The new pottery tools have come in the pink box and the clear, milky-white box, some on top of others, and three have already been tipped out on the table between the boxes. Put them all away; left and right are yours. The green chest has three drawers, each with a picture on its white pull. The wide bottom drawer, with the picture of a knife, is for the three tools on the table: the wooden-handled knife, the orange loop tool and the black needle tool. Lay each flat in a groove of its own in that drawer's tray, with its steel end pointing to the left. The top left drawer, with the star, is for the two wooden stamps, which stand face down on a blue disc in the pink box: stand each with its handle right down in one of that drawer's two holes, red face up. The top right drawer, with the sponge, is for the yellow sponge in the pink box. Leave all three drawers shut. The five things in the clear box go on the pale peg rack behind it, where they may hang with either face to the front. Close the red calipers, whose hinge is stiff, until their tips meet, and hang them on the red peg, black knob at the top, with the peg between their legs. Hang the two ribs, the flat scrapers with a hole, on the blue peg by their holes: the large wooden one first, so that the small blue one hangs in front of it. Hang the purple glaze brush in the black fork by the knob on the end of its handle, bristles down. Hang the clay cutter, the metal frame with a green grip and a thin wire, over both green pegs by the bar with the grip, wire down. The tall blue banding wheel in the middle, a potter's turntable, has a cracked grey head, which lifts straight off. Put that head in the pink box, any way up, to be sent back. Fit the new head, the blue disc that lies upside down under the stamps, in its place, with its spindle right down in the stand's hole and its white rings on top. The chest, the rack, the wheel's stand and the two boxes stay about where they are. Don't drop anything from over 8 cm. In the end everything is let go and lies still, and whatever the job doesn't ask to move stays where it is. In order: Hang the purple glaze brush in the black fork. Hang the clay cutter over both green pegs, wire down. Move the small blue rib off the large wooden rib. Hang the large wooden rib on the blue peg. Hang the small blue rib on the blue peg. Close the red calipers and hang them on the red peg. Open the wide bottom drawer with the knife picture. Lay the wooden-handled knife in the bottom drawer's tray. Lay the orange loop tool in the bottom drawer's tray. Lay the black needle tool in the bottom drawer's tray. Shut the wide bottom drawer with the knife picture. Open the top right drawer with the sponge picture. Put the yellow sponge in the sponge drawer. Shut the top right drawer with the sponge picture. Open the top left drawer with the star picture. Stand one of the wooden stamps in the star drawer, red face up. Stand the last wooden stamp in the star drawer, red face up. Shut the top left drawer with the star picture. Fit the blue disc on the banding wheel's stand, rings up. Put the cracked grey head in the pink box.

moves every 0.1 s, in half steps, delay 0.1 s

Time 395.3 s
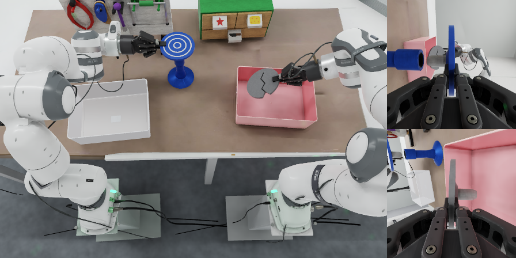C568 R577738397417555508554584492010e610644290 L473723429600501499501400502010e398653333

R500568472504494497490 L507500495
R495566477504494499490 L504500497
R492556483506494501490 L503500496
R490546487506496501490
